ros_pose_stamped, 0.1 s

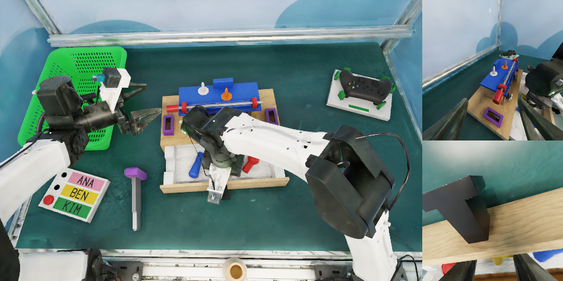R 277 7 26, 9 -3 -100, 23 97 -1, 52. L 376 184 210, 52 -83 -20, -85 -53 -1, 79. Camera 2 6 708, 47 5 -88, 2 -100 -5
right_pose: {position: {x: 0.2769, y: 0.0067, z: 0.0259}, orientation: {x: 0.115, y: 0.992, z: -0.011, w: 0.048}}
right_gripper: {position: 0.0516}
left_pose: {position: {x: 0.3761, y: 0.1841, z: 0.2099}, orientation: {x: 0.678, y: -0.376, z: 0.554, w: 0.303}}
left_gripper: {position: 0.0793}

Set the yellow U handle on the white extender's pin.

right_pose: {position: {x: 0.2734, y: 0.0091, z: 0.0809}, orientation: {x: 0.121, y: 0.991, z: -0.001, w: 0.053}}
right_gripper: {position: 0.0458}
left_pose: {position: {x: 0.3761, y: 0.1841, z: 0.2100}, orientation: {x: 0.678, y: -0.376, z: 0.554, w: 0.302}}
left_gripper: {position: 0.0803}
